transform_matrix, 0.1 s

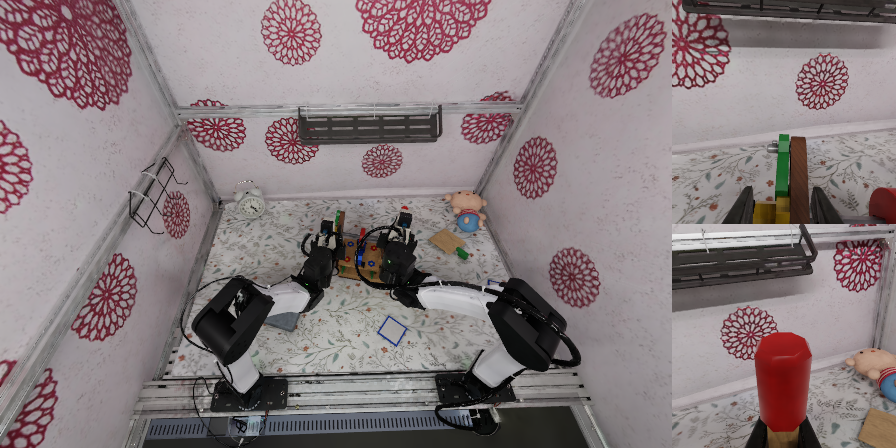R 388 -129 273, 96 -29 3, -29 -95 -9, 14. L 410 66 220, 98 -22 -2, -22 -98 1, 34. Camera -133 65 891, 64 -1 -77, -3 -100 -1
right matrix: -0.057 -0.290 0.955 0.388 -0.079 -0.953 -0.293 -0.129 0.995 -0.092 0.031 0.273; gripper: 0.014
left matrix: 0.020 -0.216 0.976 0.410 0.003 -0.976 -0.216 0.066 1.000 0.007 -0.019 0.220; gripper: 0.034

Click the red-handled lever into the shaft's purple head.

right matrix: 0.009 -0.276 0.961 0.385 -0.010 -0.961 -0.276 -0.123 1.000 -0.008 -0.011 0.249; gripper: 0.000
left matrix: 0.021 -0.216 0.976 0.410 0.001 -0.976 -0.216 0.066 1.000 0.006 -0.020 0.220
